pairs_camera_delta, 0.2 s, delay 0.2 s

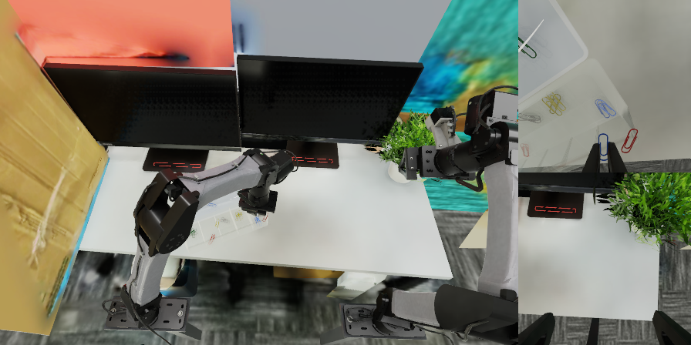R 379 -12 640, 0 11 99, 100 2 -1, 92. L -3 123 846, -2 57 82, 98 16 -8, 9. Camera 838, 1 -57 -82

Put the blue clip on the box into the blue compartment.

R: position x=+0 y=+0 z=+0 | L: position x=-1 y=+1 z=-4 rotation rx=-0.9 ry=-0.2 rz=+0.2 grip=-4
